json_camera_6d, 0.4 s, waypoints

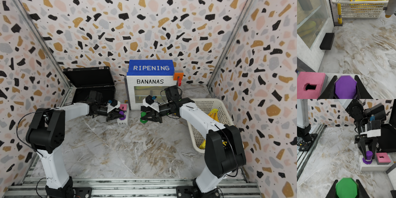R -25 86 695, -93 28 25, -3 -72 69, 29. L -162 93 831, 91 20 37, 8 77 -63, 29. Camera 795, 1 -64 -77
{"right": {"position": [-0.025, 0.086, 0.695], "rotation": [-0.376, -0.635, -0.675, -0.032, -0.719, 0.694], "gripper": 0.029}, "left": {"position": [-0.162, 0.093, 0.831], "rotation": [0.412, -0.601, -0.685, 0.080, 0.773, -0.629], "gripper": 0.029}}

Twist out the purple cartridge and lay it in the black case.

{"right": {"position": [-0.025, 0.087, 0.695], "rotation": [-0.372, -0.641, -0.671, -0.030, -0.714, 0.699], "gripper": 0.000}, "left": {"position": [-0.164, 0.092, 0.833], "rotation": [0.398, -0.717, -0.573, 0.434, 0.697, -0.571], "gripper": 0.000}}
